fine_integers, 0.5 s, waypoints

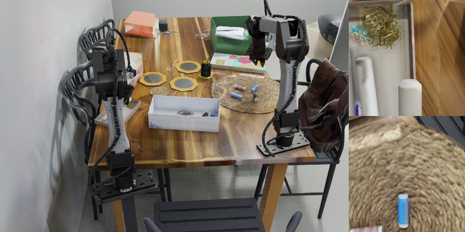R 394 -417 142, 24 -33 -91, -79 -61 1, 29. L 371 220 91, 28 -25 -93, -70 -71 -2, 15. Camera -790 398 873, 76 -26 -60, -33 -95 -1
39436,-41739,14215,26058,-12741,5475,2873,37131,22015,9083,27437,-11319,5391,1476

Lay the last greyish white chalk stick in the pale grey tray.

39470,-41745,14225,26086,-12785,5345,3000,37538,23561,8116,27250,-10988,5862,970
